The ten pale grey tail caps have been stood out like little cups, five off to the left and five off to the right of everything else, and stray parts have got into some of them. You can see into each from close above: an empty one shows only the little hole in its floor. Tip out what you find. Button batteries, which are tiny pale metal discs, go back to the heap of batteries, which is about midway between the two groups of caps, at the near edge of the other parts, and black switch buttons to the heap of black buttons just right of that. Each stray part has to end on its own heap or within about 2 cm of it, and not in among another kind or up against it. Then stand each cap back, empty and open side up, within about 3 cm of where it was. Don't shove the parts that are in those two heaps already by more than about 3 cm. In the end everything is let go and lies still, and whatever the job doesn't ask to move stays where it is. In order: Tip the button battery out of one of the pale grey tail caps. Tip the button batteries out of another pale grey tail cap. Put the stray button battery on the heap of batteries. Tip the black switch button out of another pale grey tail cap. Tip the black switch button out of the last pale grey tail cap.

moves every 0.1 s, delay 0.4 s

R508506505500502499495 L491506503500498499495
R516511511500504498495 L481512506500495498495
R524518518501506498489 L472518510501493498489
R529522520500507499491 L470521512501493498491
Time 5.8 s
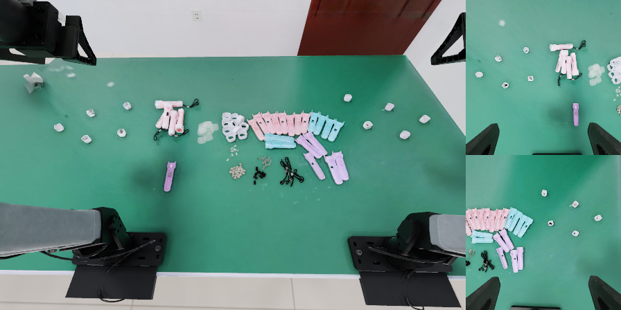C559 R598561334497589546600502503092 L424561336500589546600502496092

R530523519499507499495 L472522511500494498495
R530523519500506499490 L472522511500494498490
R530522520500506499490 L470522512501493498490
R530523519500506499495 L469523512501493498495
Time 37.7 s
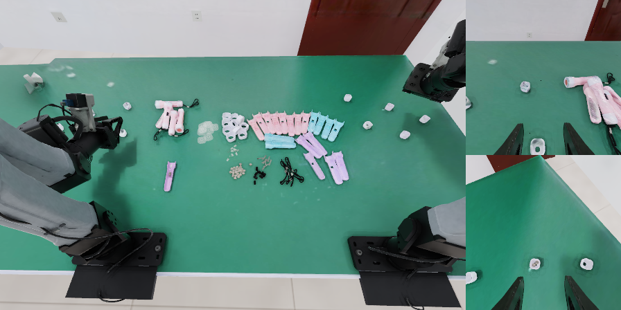C559 R628608370538568562585500447043 L413613351516531594599494486042

R503526496502508495500 L490474499502499511500
R503523498501506495500 L490481499501499509500
R500523497500504496500 L490481500502499508500
R498520497499503497500 L490481501502498508500
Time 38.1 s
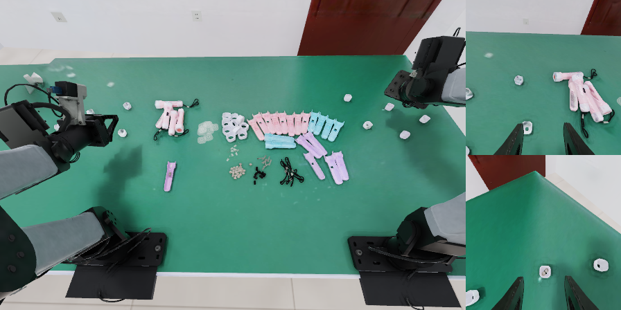C559 R625613373550557565578502438043 L415606345518542589598492484042

R498517496499502497500 L491481501503498507500
R497515497500502497500 L491481502503498507500
R497516497500501497500 L492482502502499506500
R496517497499501497500 L492482501502499506500
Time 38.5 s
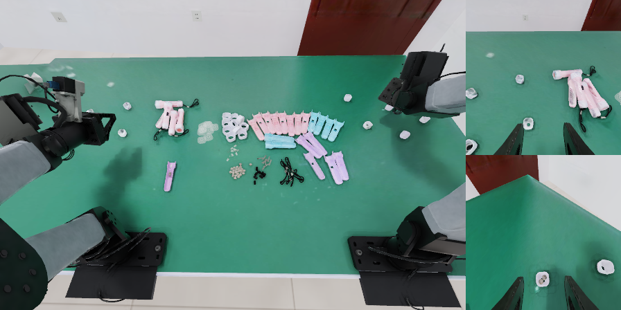C559 R627618374556552565575501434043 L415605344517545587599493484042

R496515496498501498500 L492482502503499507500
R496512495497500498500 L492483502504499507500
R496508495 L492485503503499506500
R495508495 L492486503503499505500
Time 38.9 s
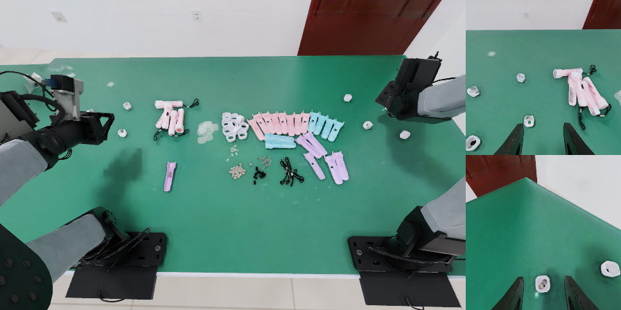C559 R628620375558548566574502433043 L415604343516547587599493485042

R495508495 L492485503503499506500
R495508495 L492486503503499505500
R495508495 L492486503504499505500
R495508495 L493486503504499505500
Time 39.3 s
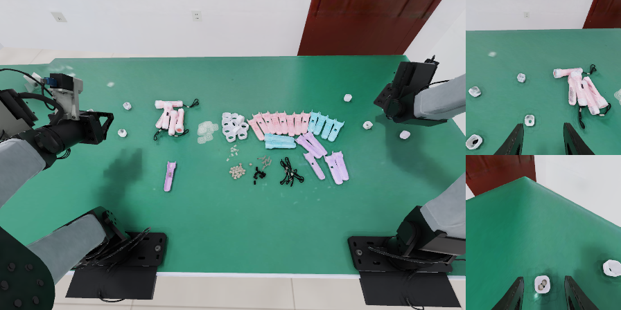C559 R628621375559548565574501433043 L415603343516547587599495485042

R496506496 L493486503504499505500
R497504497 L493486503504499505500
R497504497 L493486503504499505500
R497504497 L493486503504499505500
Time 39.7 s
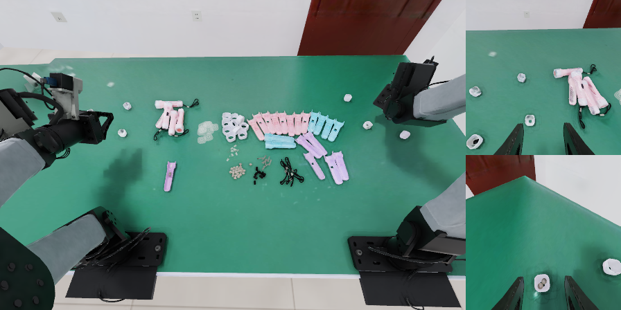C559 R627622375559548565574501433043 L415603343516548587599495485042

R497504497 L493486503504499505500
R497504497 L493487503503499505500
R497504498 L494491502502499504500
R498503498 L496496501
R498502499 L498499500
R499502499 L498499500
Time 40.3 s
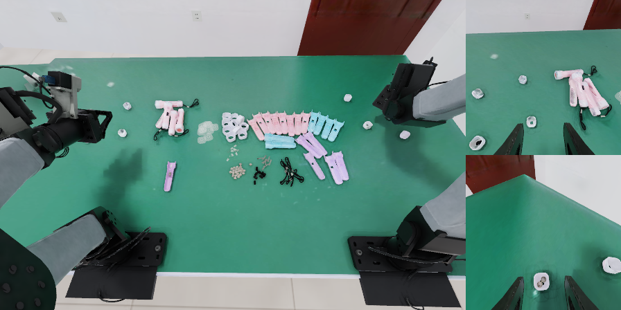C559 R627622375559548565574500433043 L414600344514546588599498485042

R499502499 L498499500
R499502499 L498499500
R499502499 L498499500
R499502499 L498499500
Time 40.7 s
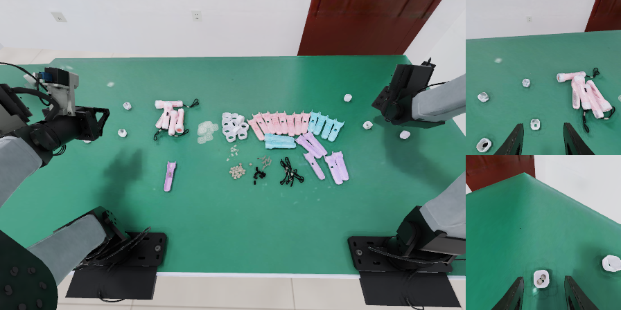C559 R627623374559548565574499433043 L413600344513546588599499485042

hold
hold
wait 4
R500506503502502498500
R500511504504504497500
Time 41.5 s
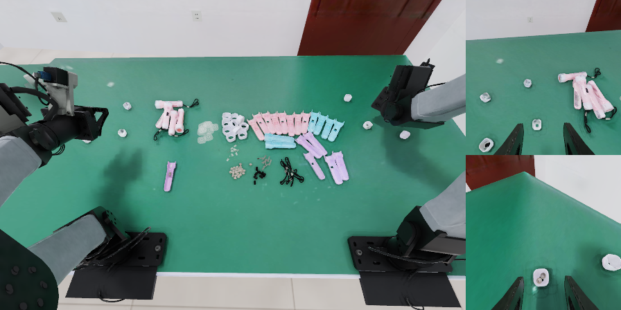C559 R627623374559549565574499433043 L413599344513545588599500486042

R500513502502504497500
R503512500501504497500
R505507502503503497500
R505507502503503497500
R505509502501502498500
R503506501
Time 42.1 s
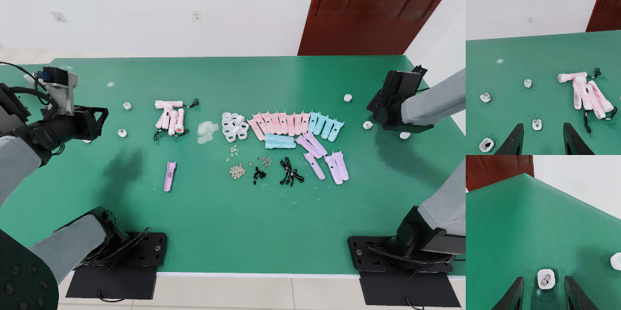C559 R626627376562544565573499431043 L413599344513545588599500486042

R503505502501501498500
R504503504503501497500
R504504503502501498500
R503504501
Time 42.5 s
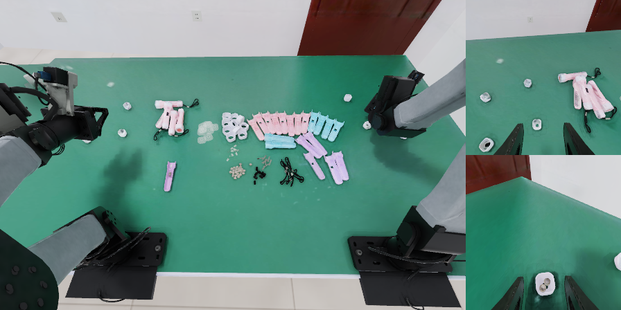C559 R628630376564541565571499430043 L413599344513545588599500486042

R502499502
R502497502
R502498502
R502498502
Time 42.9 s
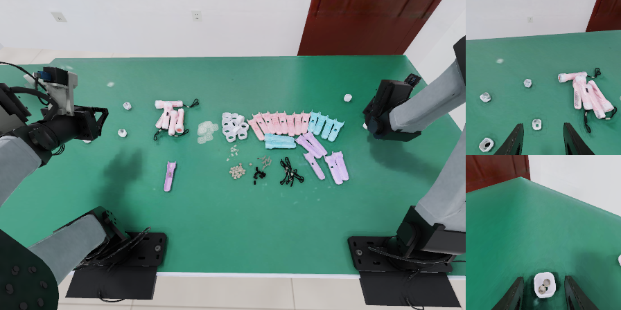C559 R628632377566538565571499429043 L413599344513545588599500486042

R502498502
R502498502
R502498502
R501498502
R502498502
R502498502
R501497502
R501497502
R502497502
R501497502
R501498502
R502498502
R501497502
R501497502
R502497502
R501497502
R501497502
R501497502
R501497502
R501497502
R501498502501500499495
R501497502501500499495
R501498502500500500494
R501499502500500500494
R501499502500500500494
R501499502500500500494
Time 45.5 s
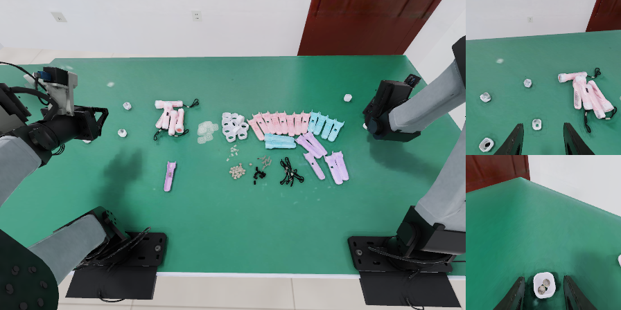C559 R628631377566537565571499429039 L413599344513545588599500486042

R501499502500500500494
R501499502500500500494
R501499502500500500494
R501499501500500500494
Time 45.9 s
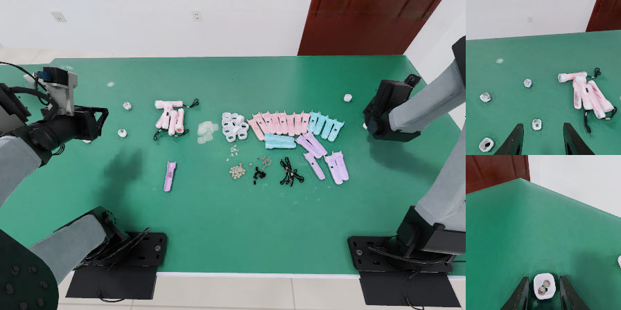C559 R628631377566537565571499429031 L413599344513546588599500486042

R501500500500500500494
R501501500499500500494
R501501500499500500494
R501501500500500500494
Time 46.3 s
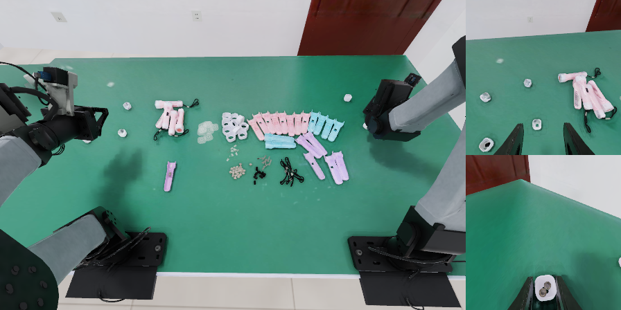C559 R628631378566537566571499429022 L413599344513546588599500486042

R500501499500500500495
R501501499500500500507
R501489500501500499500
R501476501503500497500
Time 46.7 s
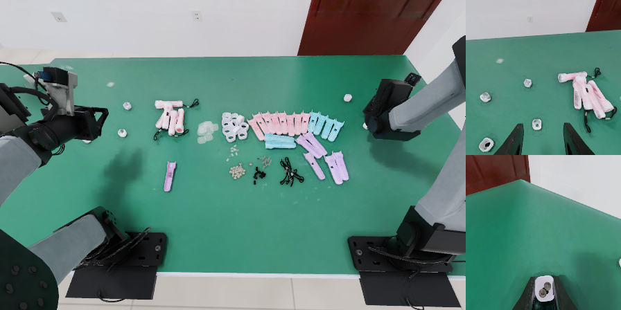C559 R628631378566537565571499429019 L413599344513546588599500486042

R495457500505496496500
R490439500507492495500
R478444494504485498500
R467463490499479501500
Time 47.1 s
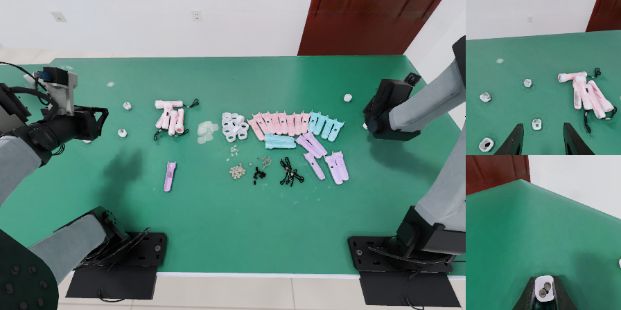C559 R628630378566537565571498429019 L413599344513546588599500486042

R460484487494474504500
R457492488493472506500
R456494489493471506500
R455495489493471506500
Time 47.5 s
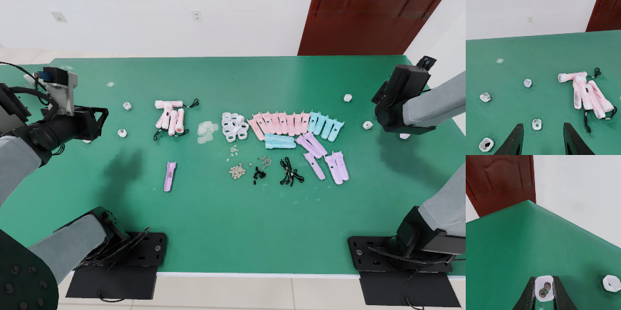C559 R626614376562532572576498435019 L413599344513546588599500486042

R455498488493471506500
R455499486493471506500
R455499486492471505500
R455498485492471505500
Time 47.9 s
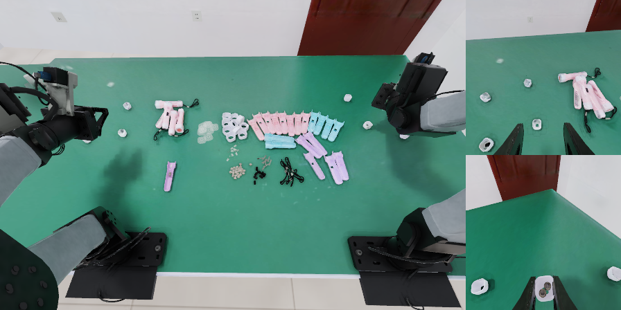C559 R615613372541543580590497456019 L413599344513546588599500486042

R456497485492471504500
R456496485493471503500
R456493487494471502500
R455489489495471502500
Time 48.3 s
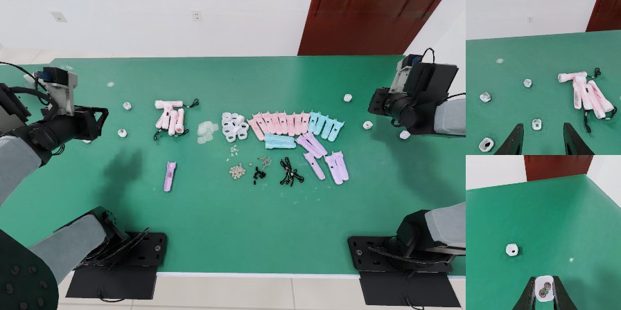C559 R604614367518555581598498480019 L413599344513546588599500486042

R455485492497470501500
R456483492497470501500
R456484491497471500500
R456484491497471500500
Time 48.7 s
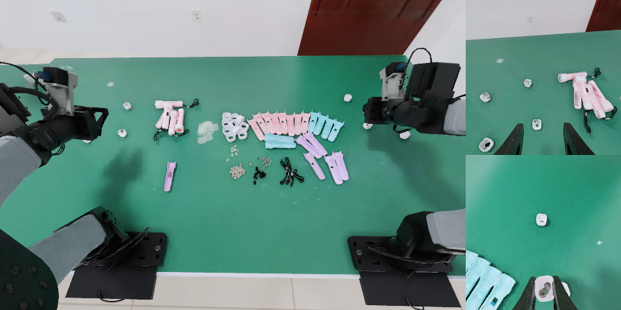C559 R594618360497568573600499505019 L413599344513546588599500486042

R457485490498471499500
R459486490498472499500
R459488489497472498500
R460490489496472498500
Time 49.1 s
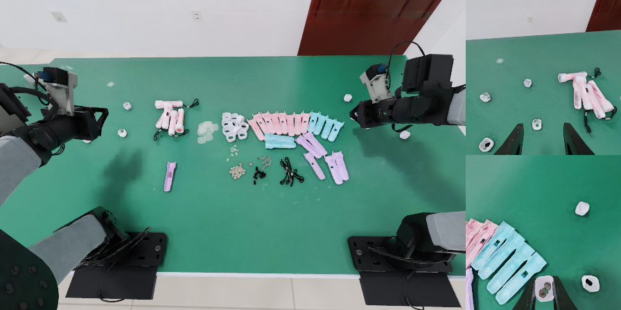C559 R583618355479576561595501531019 L413599344513546588599500486042

R460493488496472497500
R461496487495473497500
R461496486496473496500
R462496487496473496500
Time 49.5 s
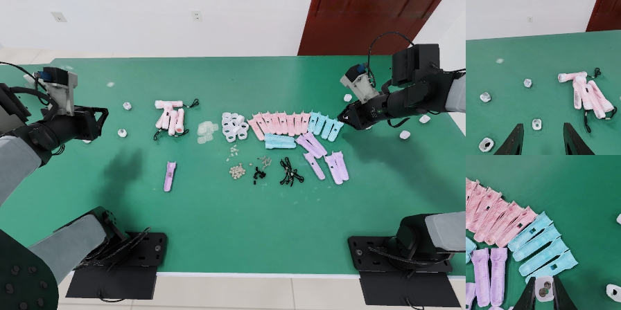C559 R572616351468582548584501555019 L413599344513546588599500486042

R462496486496473495500
R463496487496474495500
R465497487497475494500
R467498487498475493500
